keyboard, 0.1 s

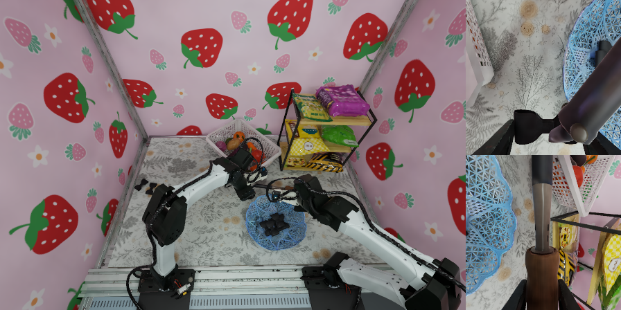R 243 709 398, -6 69 72, 7 -71 70, 30. L 61 769 434, 39 91 14, 37 -2 -93, 64. Camera 885, 0 77 63, 100 0 0

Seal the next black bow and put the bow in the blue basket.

R> x18 L> x11
